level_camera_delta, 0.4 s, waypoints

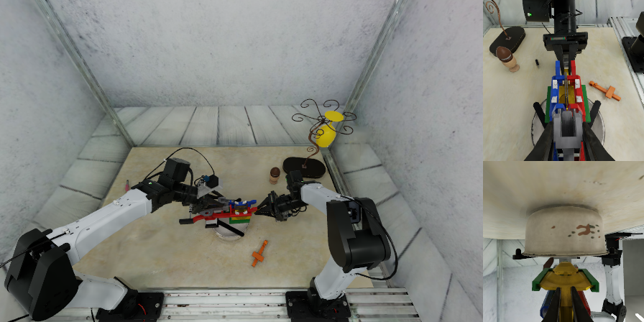R 64 684 339, -89 46 -6, 5 -2 -100, 11. L -72 588 330, 86 51 7, 8 0 -100, 24. Camera 792, 0 75 66, 100 0 0

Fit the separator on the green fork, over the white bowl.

R498502501501500499498 L499500500500499500476
